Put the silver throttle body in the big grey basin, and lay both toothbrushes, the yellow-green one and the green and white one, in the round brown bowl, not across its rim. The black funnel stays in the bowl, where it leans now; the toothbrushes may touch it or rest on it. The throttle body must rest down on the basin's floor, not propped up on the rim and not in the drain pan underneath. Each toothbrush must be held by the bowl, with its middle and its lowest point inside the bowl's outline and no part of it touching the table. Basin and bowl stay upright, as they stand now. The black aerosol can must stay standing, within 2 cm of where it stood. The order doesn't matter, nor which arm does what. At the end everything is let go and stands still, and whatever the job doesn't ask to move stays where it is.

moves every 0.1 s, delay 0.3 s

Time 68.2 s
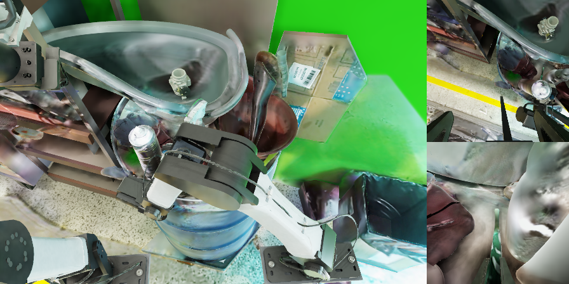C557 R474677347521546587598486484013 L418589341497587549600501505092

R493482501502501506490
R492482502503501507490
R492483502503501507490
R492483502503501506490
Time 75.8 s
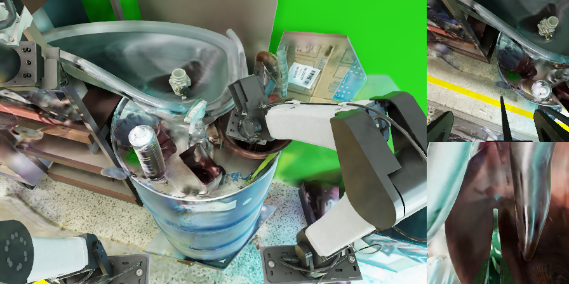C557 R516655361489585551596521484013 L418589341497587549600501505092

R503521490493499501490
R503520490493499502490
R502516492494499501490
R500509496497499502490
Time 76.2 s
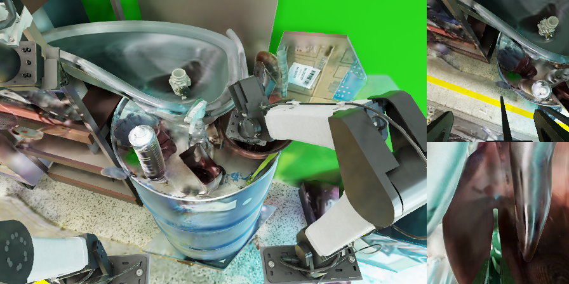C557 R516656360489586551596521484013 L418589341497587549600501505092

R499503498
hold
hold
hold
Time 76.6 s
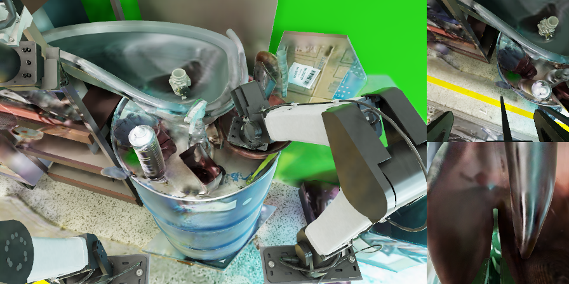C557 R516661358488588546596522484013 L418589341497587549600501505092

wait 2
R500502501
R500504501
R500505501
R501505500
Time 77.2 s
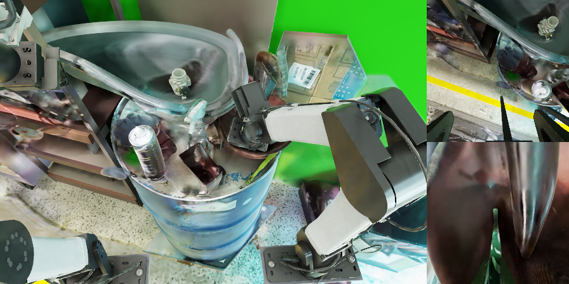C557 R516661358487588546596522484013 L418589341497587549600501505092

R501504500499500499514
R501503500499500499514
R500503500500500499511
hold
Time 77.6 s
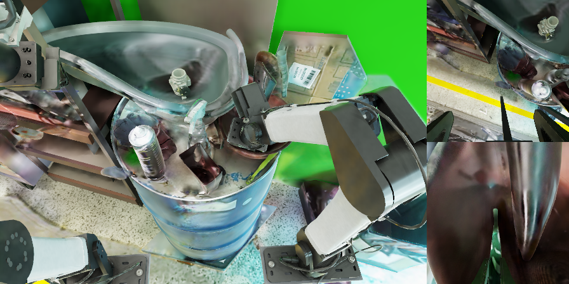C557 R516662358487588546596523484013 L418589341497587549600501505092

hold
hold
hold
hold
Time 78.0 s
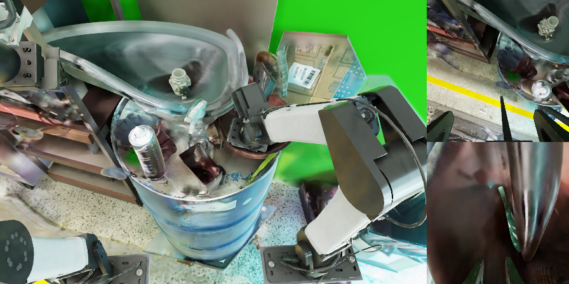C557 R516662358487588546596522484025 L418589341497587549600501505092

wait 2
R501490498
R502481496
R502465494
R499448497503500502500
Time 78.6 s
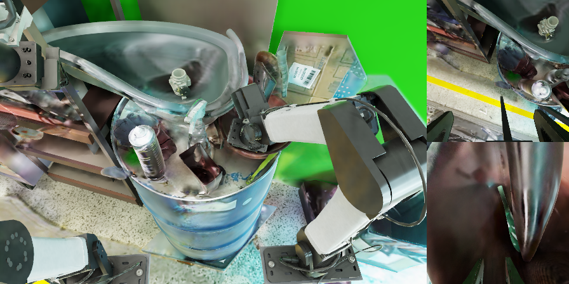C557 R516663358487588546596522484025 L418589341497587549600501505092

R497435498507502503500
R496429496509505503500
R498443485511511501500
R501458478512518500500
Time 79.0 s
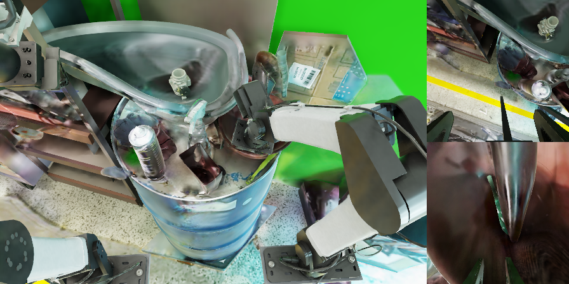C557 R519657352491591540597517483025 L418589341497587549600501505092

R506478473512523498494
R513494470511527497494
R517507470510529497500
R519509472512530497500
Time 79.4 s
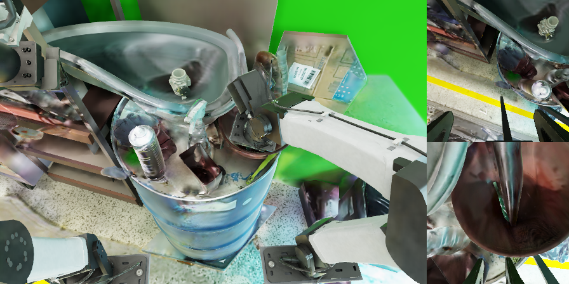C557 R518642345495588547596517478024 L418589341497587549600501505092

R518511476514530498500
R517513479515530499500
R516520486515529499500
R516526491514527499500
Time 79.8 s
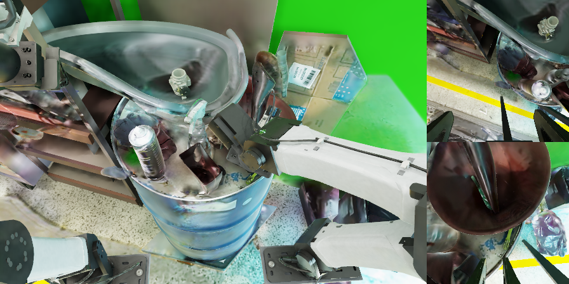C557 R521647334512585552590512459020 L418589341497587549600501505092

R512527501513522500500
R507522508512517502500
R505517510509512501500
R505513509506508500500
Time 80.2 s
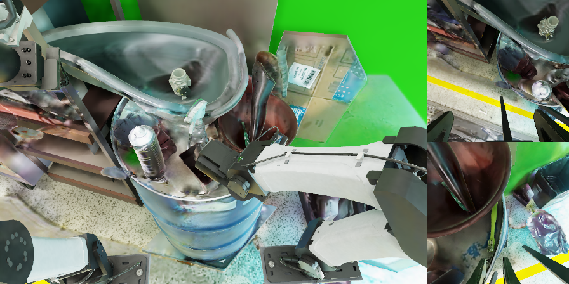C557 R525656328530578554579512440020 L418589341497587549600501505092

R504510509504505499500
R505507509503504499500
R505506508503503499500
R505504506502502499500
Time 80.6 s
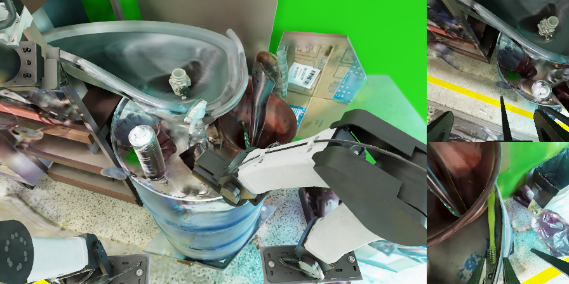C557 R525664331534575556572517433020 L418589341497587549600501505092

R505503505
R504503505
R504505506
R504505505
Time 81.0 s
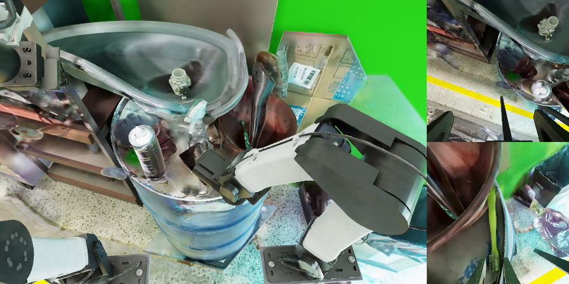C557 R525667333535575557570519432020 L418589341497587549600501505092

R505502503
R504499502
R504498502
R504498502
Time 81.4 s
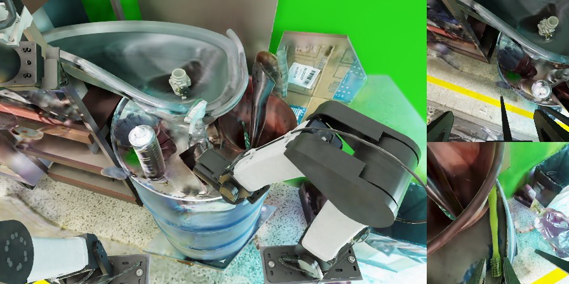C557 R525669334535575557570519432020 L418589341497587549600501505092

R504498502
R503498502
R502498502
R501498501
hold
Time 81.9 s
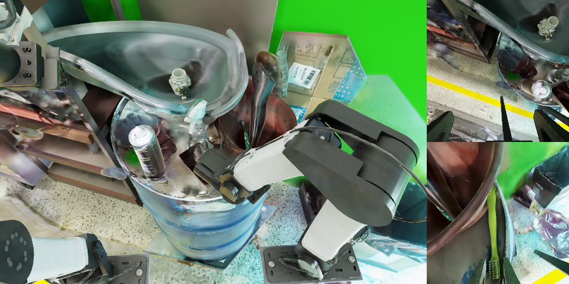C557 R525669334536574557570519431020 L418589341497587549600501505092

hold
hold
R501505504
R502510508
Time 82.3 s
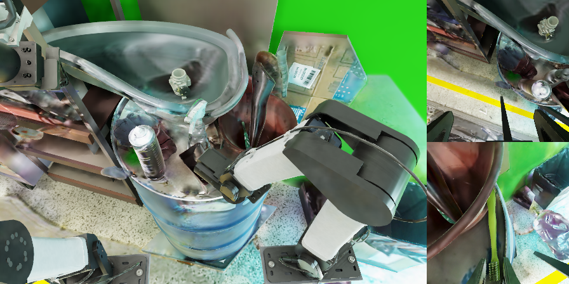C557 R526669335536574557570519431020 L418589341497587549600501505092

R504514509
R506514506
R504511504
R503510503
R502510503
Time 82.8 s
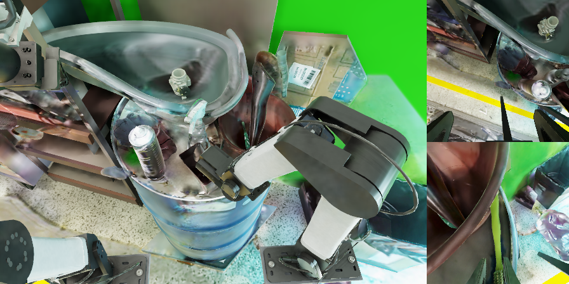C557 R526671338536573558569521431020 L418589341497587549600501505092

R502509501
R502508500499499499500
R502508501
R502508501
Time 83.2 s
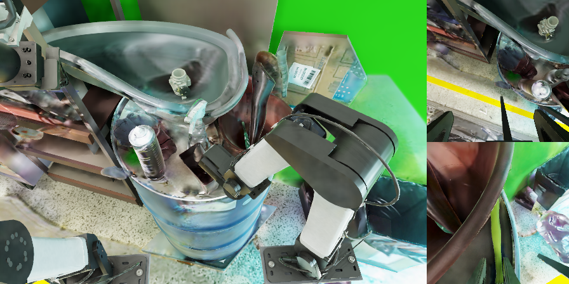C557 R527674339537573558570520431020 L418589341497587549600501505092

R503507501
R502506500
R502505498
R502504497
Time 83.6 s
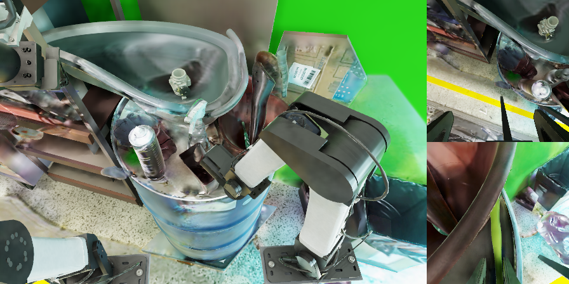C557 R527675340536572559570521432020 L418589341497587549600501505092

R502504497
R502504497
R502504497
R501504497
R501504497
R501504497
R502504497498500500494
R502504498498500501495
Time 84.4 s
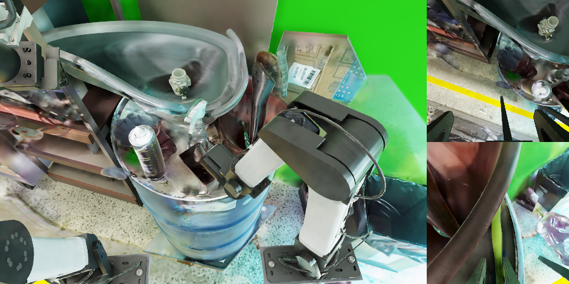C557 R527676341536572559570520432020 L418589341497587549600501505092

R501503498
R500503498
R499503498
R499503498
R499503498
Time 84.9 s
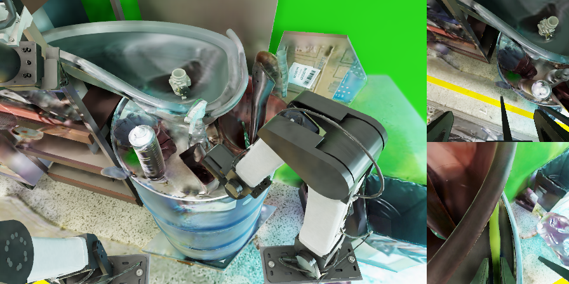C557 R528676341537572559570520431014 L418589341497587549600501505092

R499503498
R499503498
R499502498
R499502498
R499502498
R498503499
R496504500
R497504500
R497504500
R497504500
R497504500
R497503500498500500486
R497503499498500500486
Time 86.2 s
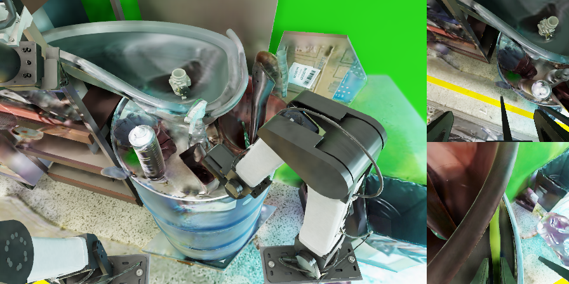C557 R528676341537572559570520432014 L418589341497587549600501505092

R496502501499500501490
R495502501499500501490
R496502501499500501491
R496502501
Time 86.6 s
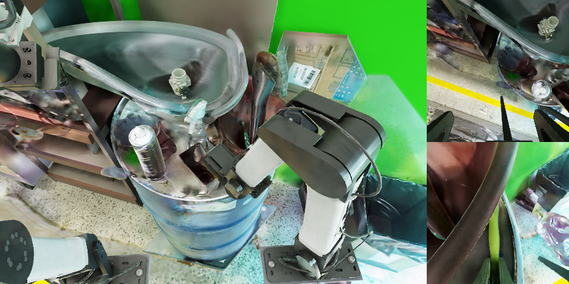C557 R528676341537572559570520432011 L418589341497587549600501505092

R496502501
R496502501
R496502501
R496502501
R496502500
R496502500
R496502501
R497500500
R498497499500499501490
R497496497500499502491
R495496496500499503491
R492494494500500505491
R490493493500500505491
R490492492501501505491
R489492491502502505491
R492490490503502503491
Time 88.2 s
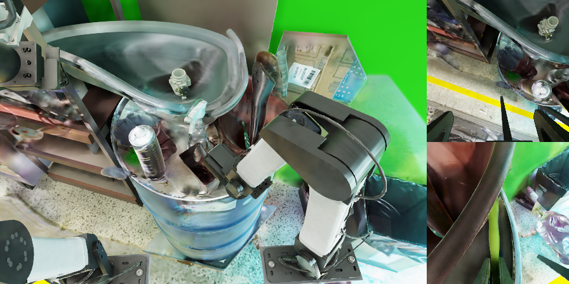C557 R528676340536573558570520432011 L418589341497587549600501505092

R495489490504502501491
R500485491505503500491
R503482491505503498491
R505479493505505501491
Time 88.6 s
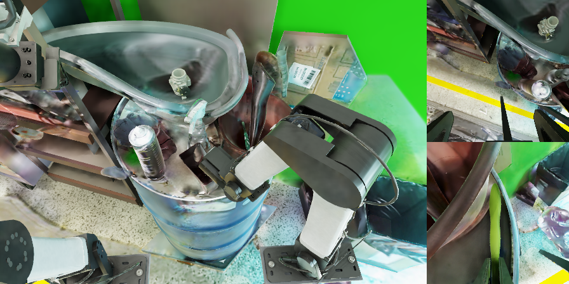C557 R526675338533575557568523431011 L418589341497587549600501505092

R505475493504507502491
R502473493502507505500
R494472496502506509500
R486476504504504510500
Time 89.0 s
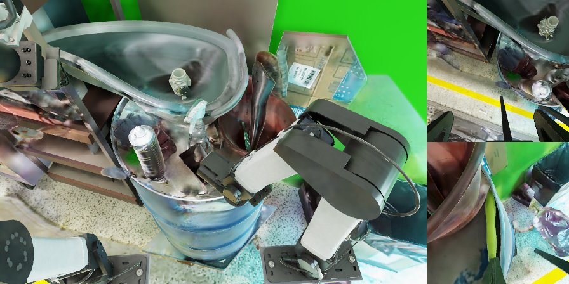C557 R528672333537575555568518429000 L418589341497587549600501505092

R500500500500500500500
R500500500500500500500
hold
R495493505503500502500
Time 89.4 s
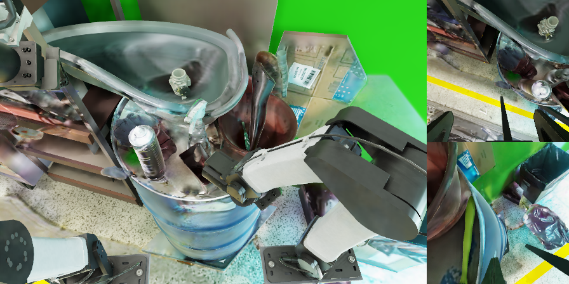C557 R532668328540578548564514425000 L418589341497587549600501505092

R495492506504500502500
R495491507504500501500
R496491507505500501500
R495491507505500501500
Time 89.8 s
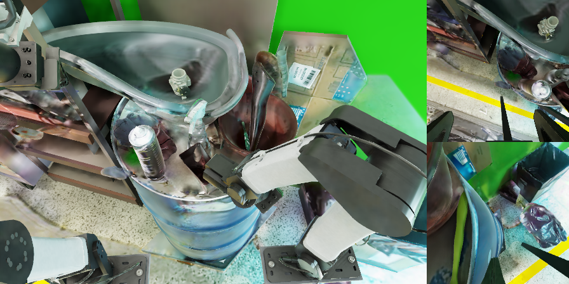C557 R533670326541579545565510424000 L418589341497587549600501505092

R495491508505500502500
R495492507505500501500
R496493507504500501500
R496495505503500500500
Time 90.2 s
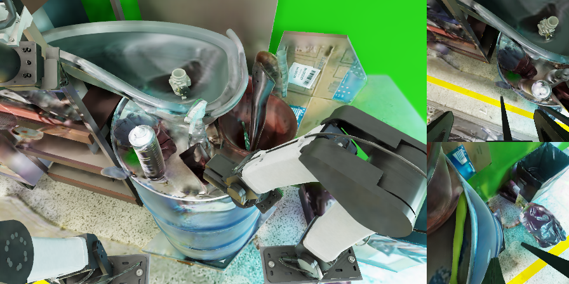C557 R533670326541579545565510424000 L418589341497587549600501505092

R496496504
R498498503
R499499501
hold
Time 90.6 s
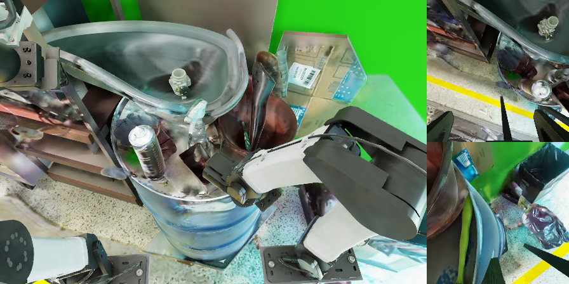C557 R532668327540578547564512425000 L418589341497587549600501505092

hold
hold
hold
R498497503501500500521
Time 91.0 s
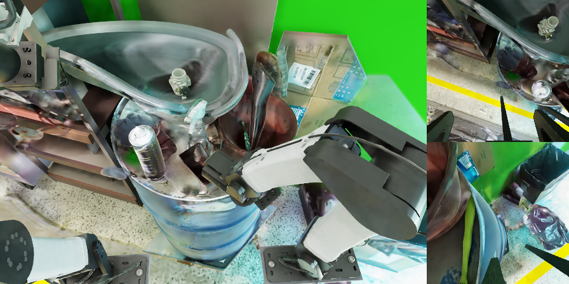C557 R532668328540578548564513424000 L418589341497587549600501505092

R496493507502500500521
R493491513504500500514
R491491517506500500500
R491496519506500499500
R493501518505501498500
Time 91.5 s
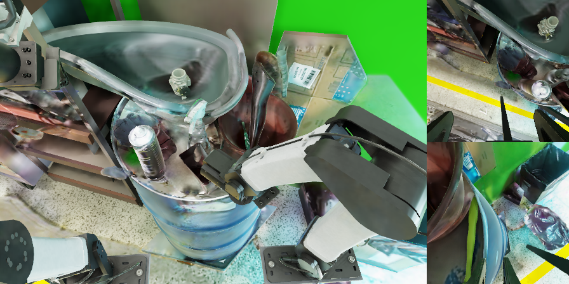C557 R531667329540577549564515425020 L418589341497587549600501505092

R496504514503501497500
R499505512503501497500
R499506510503500497500
R500507509502500497500
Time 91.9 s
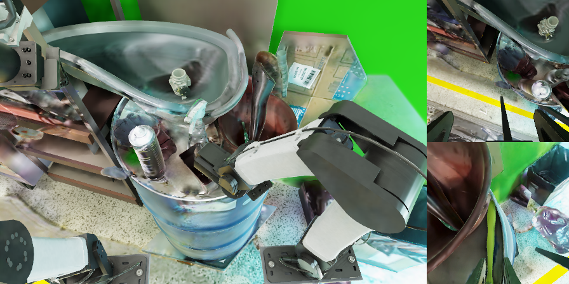C557 R527665334539574554564520426021 L418589341497587549600501505092

R500508508
R501506506
R501506506500500498500
R500507507501500498500
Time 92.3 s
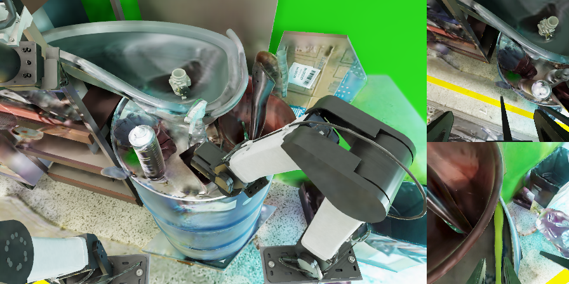C557 R525666338540572557563523426021 L418589341497587549600501505092

R500507506
R502506503
R503504502
R503504502
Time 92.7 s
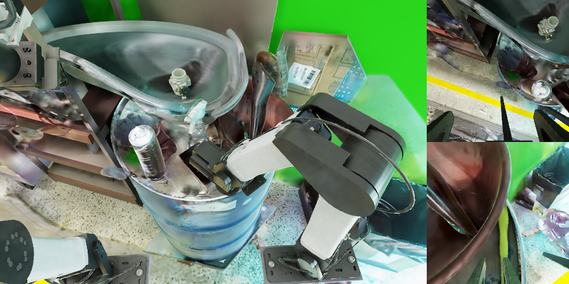C557 R524667339540571558563524426021 L418589341497587549600501505092

R503504502
R503504502
R502504501
R501502500
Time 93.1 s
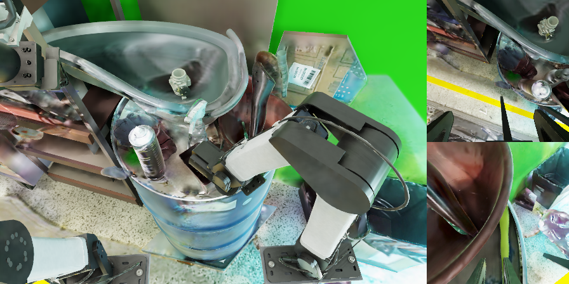C557 R524667340541570558563524426021 L418589341497587549600501505092

hold
hold
hold
R502505499
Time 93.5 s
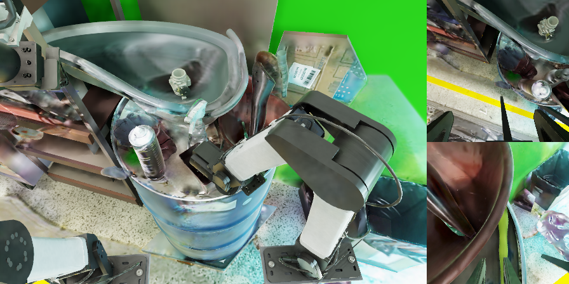C557 R525668340542570558564522426021 L418589341497587549600501505092

R503510497499501499500
R506514496497501498500
R508515496496501498500
R508513498497501499500
R507513498497500499500
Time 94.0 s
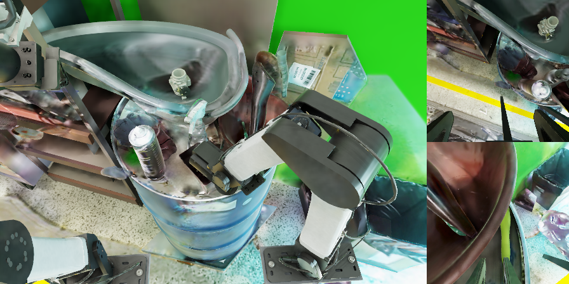C557 R525670341542570558564523426021 L418589341497587549600501505092

R507512496496499498500
R508512495496499498500
R508513494496499498500
R508511493496500498500
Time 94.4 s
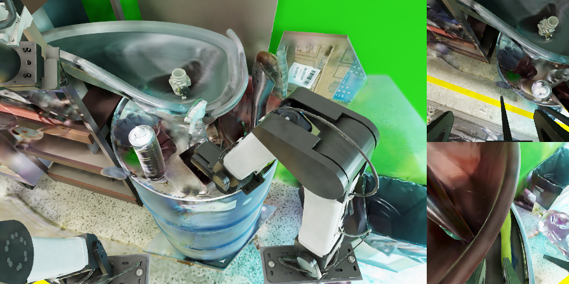C557 R525672342542570557563523426021 L418589341497587549600501505092

R508511492496500498500
R508511493496500499500
R508510492496500499500
R508510491495500499500
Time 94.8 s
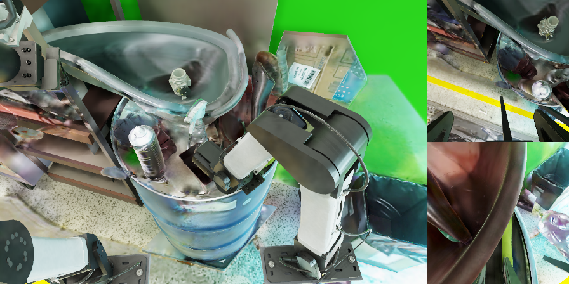C557 R526674343543570557563523426021 L418589341497587549600501505092

R507511489495500499500
R507511489495500499500
R507510489495500500500
R507510489495500500500
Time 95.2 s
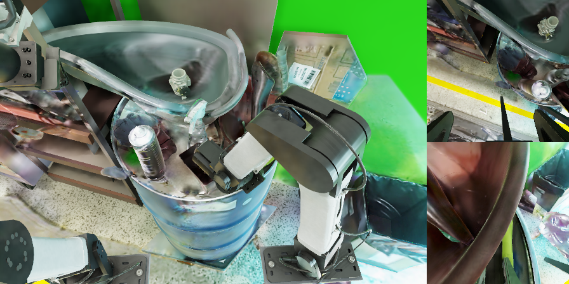C557 R526674344543569558563523426021 L418589341497587549600501505092

R506510490495500500500
R506510490495500500500
R506510490495500500500
R503503491495500500500
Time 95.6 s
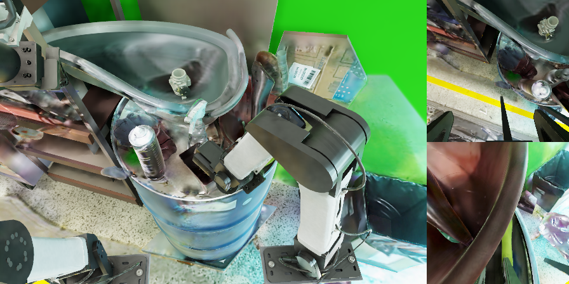C557 R526674344543569559563523426021 L418589341497587549600501505092

R501496493494500500500
R499493493495500501500
R494489497499500504500
R492489499502500506500
R494492498502500505500
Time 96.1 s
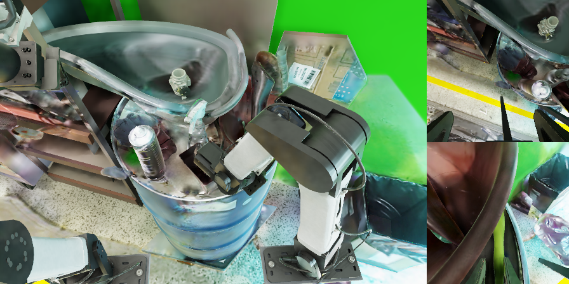C557 R528675342546570555564517425021 L418589341497587549600501505092

R496495496501500504500
R497499495501501504500
R498502495501501504500
R498502495500500503500
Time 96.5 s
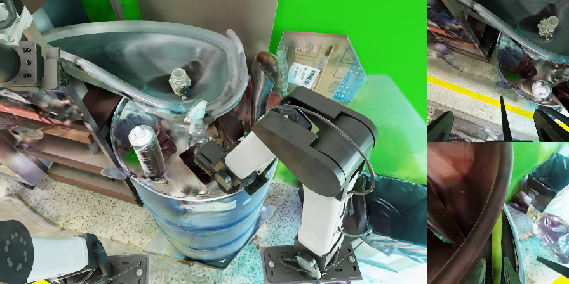C557 R528673342545570555564518425021 L418589341497587549600501505092

R499501495
R499501495
R499501495
R499501495
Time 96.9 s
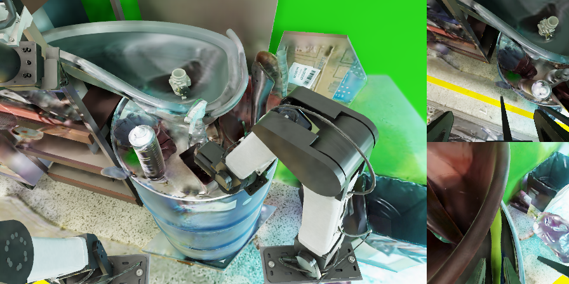C557 R528673341545570555563518425021 L418589341497587549600501505092

R499501495
R498500496
R497498498
R497498499
R498498500
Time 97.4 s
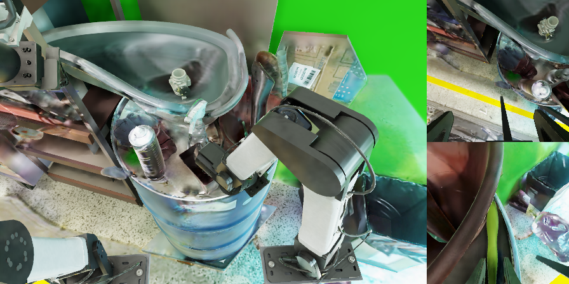C557 R529674340545571554563517425021 L418589341497587549600501505092

hold
hold
hold
R501502501
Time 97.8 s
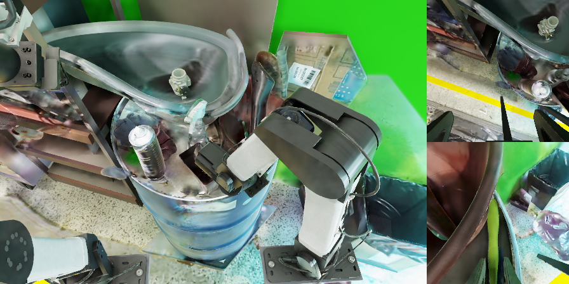C557 R528674340543572555563519425021 L418589341497587549600501505092

R502504503
R502506503
R503508502
R504510501498500497500
R505511500497500497500
R505511500497500496500
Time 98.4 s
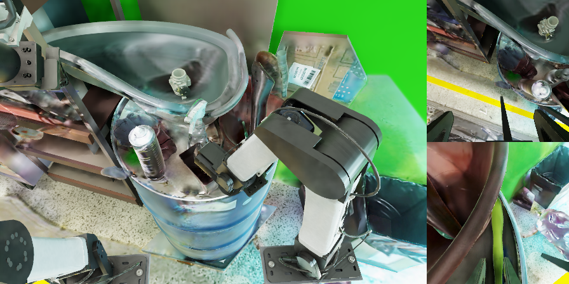C557 R527674341541571557563523425021 L418589341497587549600501505092

R505510501497500497500
R505508501497500497500
R505506501498500497500
R505506500498500497500
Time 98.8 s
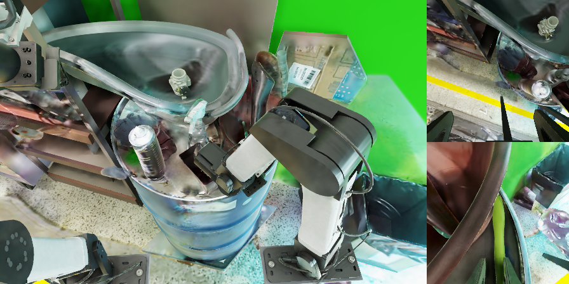C557 R526675342541571557563523425021 L418589341497587549600501505092

R506506500498500497500
R506506500497500496500
R506505500498500497500
R503503500
